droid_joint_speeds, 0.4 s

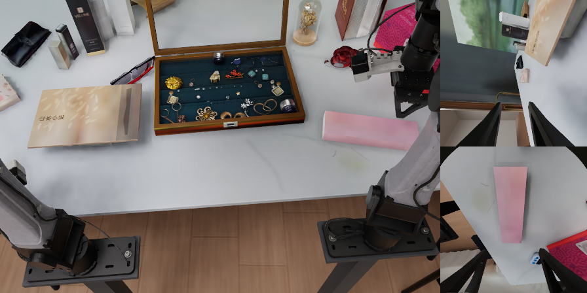R joints -20 90 71 -71 1 -96, 254 -371 127, -1 0 -100, 97 -24 -2, 87. L joints 82 92 13 51 81 109, 191 478 112, 100 0 -9, -9 -17 -98, 45. Camera -254 19 719, 57 -2 -82, -7 -100 -3

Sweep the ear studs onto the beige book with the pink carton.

[0.00, 0.00, 0.00, 0.00, 0.00, 0.00, 0.04, 0.01, 0.01, -0.01, 0.02, 0.01, -0.01, 0.50]
